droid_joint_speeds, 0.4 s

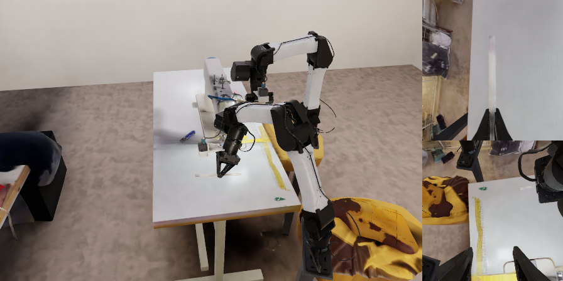R joints 26 92 85 -77 -40 -75, 227 -78 222, -20 61 -76, 97 25 -6, 54. L joints -41 121 96 -73 -32 -61, 344 133 94, 26 48 -84, 37 -85 -37, 7. Camera 210 951 885, 16 -78 -61, -98 -20 0

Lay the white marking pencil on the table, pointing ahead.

[0.00, 0.00, 0.00, 0.00, 0.00, 0.00, 0.42, -0.11, 0.01, -0.05, 0.42, 0.24, -0.09, 1.00]
